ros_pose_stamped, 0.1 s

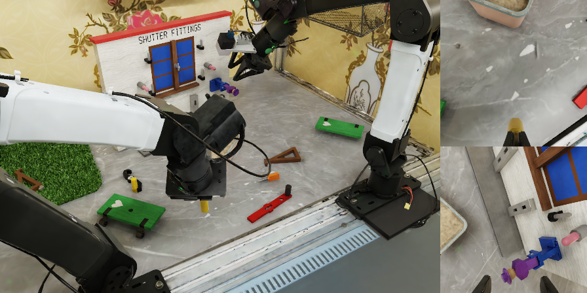R 395 -152 192, 48 45 -75, 87 -14 47, 41. L 109 84 92, 41 -31 -86, -52 -85 6, 6. Camera -355 291 545, 73 -39 -56, -47 -88 0
right_pose: {position: {x: 0.3947, y: -0.1519, z: 0.1921}, orientation: {x: 0.669, y: 0.655, z: 0.350, w: 0.009}}
right_gripper: {position: 0.0405}
left_pose: {position: {x: 0.1094, y: 0.0839, z: 0.0925}, orientation: {x: 0.930, y: -0.252, z: 0.247, w: 0.097}}
left_gripper: {position: 0.0061}

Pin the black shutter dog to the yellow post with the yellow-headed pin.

right_pose: {position: {x: 0.3646, y: -0.1422, z: 0.2062}, orientation: {x: 0.678, y: 0.615, z: 0.397, w: -0.059}}
right_gripper: {position: 0.0413}
left_pose: {position: {x: 0.1124, y: 0.0806, z: 0.1255}, orientation: {x: 0.937, y: -0.245, z: 0.216, w: 0.124}}
left_gripper: {position: 0.0000}
